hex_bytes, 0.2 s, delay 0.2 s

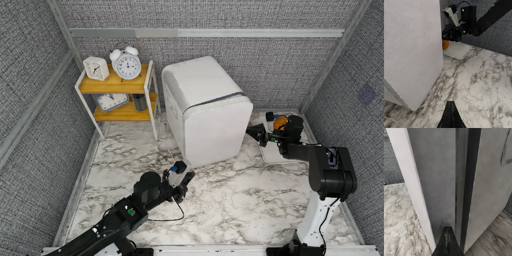R 238 702 573, -96 5 29, 29 5 95, 0. L 3 664 340, 77 24 60, 62 0 -79, 0. Camera 894, 0 77 64, 100 0 0

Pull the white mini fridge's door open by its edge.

7EE87C7C481E7FE810FFF800800800800800800FFF
